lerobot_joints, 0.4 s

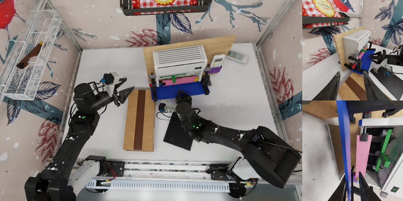R joints 48 93 37 31 37 -74, 348 -69 121, 93 14 -33, 33 3 94, 25. L joints -4 64 38 13 45 9, 330 160 253, 64 -75 -17, -76 -65 0, 51. Camera 0 5 853, 39 8 -92, 3 -100 -8
{"right_j1.pos": 48.1, "right_j2.pos": 92.5, "right_j3.pos": 36.8, "right_j4.pos": 31.1, "right_j5.pos": 37.4, "right_j6.pos": -73.7, "right_grip.pos": 26, "left_j1.pos": -4.0, "left_j2.pos": 64.3, "left_j3.pos": 38.4, "left_j4.pos": 12.5, "left_j5.pos": 45.2, "left_j6.pos": 8.9, "left_grip.pos": 55}

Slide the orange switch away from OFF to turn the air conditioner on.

{"right_j1.pos": 48.2, "right_j2.pos": 92.7, "right_j3.pos": 36.5, "right_j4.pos": 29.7, "right_j5.pos": 37.7, "right_j6.pos": -73.8, "right_grip.pos": 26, "left_j1.pos": -4.0, "left_j2.pos": 64.3, "left_j3.pos": 38.4, "left_j4.pos": 12.5, "left_j5.pos": 45.2, "left_j6.pos": 8.9, "left_grip.pos": 55}
